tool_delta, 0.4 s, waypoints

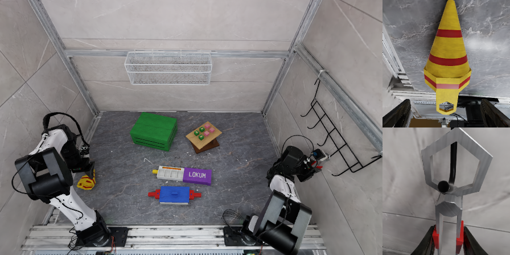R 538 677 366, 97 18 16, 16 0 -99, 31. L -500 782 358, 4 94 -34, 99 0 13, 87. Camera 877, 1 76 65, 100 -1 0

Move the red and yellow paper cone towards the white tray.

R495495464512499498497 L519504549502502505501
